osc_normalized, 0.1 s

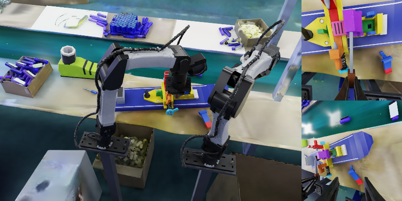R 281 -269 189, 41 43 -81, -2 -88 -48, 46. L 212 -53 137, 24 2 -97, 13 -99 1, 11. Camera -579 -89 970, 66 12 -74, 19 -98 0

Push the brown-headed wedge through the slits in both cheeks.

[0.000, 0.000, 0.000, 0.000, 0.000, 0.000, 0.01, -0.015, -0.035, -0.061, 0.001, -0.007, 0.014, 1.00]
